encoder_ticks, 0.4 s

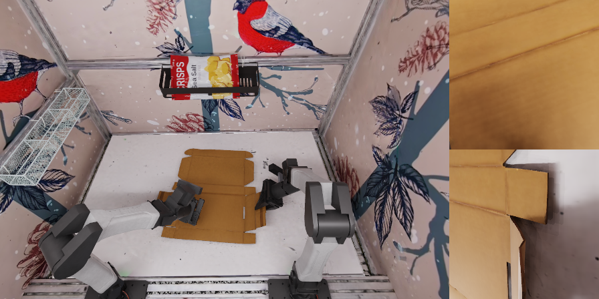R joints -1 104 60 -42 -40 5, 276 -199 44, 8 64 -76, -6 -76 -65, 21. L joints -44 92 45 -7 -11 -15, 266 78 15, 54 -26 -80, -43 -90 1, 60. Camera -127 -76 887, 65 1 -76, 0 -100 -2
2034,3228,2734,1568,1593,2107,21,1550,3099,2560,1969,1925,1878,60

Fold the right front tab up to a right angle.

2087,3215,2707,1644,1688,2185,20,1554,3100,2550,1965,1937,1882,60
